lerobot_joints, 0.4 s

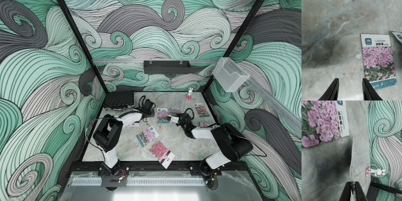R joints 23 96 30 36 15 -70, 387 -179 71, 87 10 -48, 49 -12 86, 5. L joints -33 106 69 -18 -3 -30, 397 58 83, 52 -27 -81, -10 -96 25, 37. Camera -54 60 795, 64 0 -77, 0 -100 0
{"right_j1.pos": 23.4, "right_j2.pos": 96.5, "right_j3.pos": 29.9, "right_j4.pos": 36.4, "right_j5.pos": 15.0, "right_j6.pos": -70.4, "right_grip.pos": 6, "left_j1.pos": -32.5, "left_j2.pos": 105.9, "left_j3.pos": 69.3, "left_j4.pos": -17.7, "left_j5.pos": -3.1, "left_j6.pos": -30.2, "left_grip.pos": 40}

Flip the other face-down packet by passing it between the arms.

{"right_j1.pos": 24.8, "right_j2.pos": 107.0, "right_j3.pos": 25.6, "right_j4.pos": 58.0, "right_j5.pos": 23.0, "right_j6.pos": -79.8, "right_grip.pos": 0, "left_j1.pos": -30.9, "left_j2.pos": 104.2, "left_j3.pos": 70.2, "left_j4.pos": -25.7, "left_j5.pos": 0.9, "left_j6.pos": -23.8, "left_grip.pos": 42}
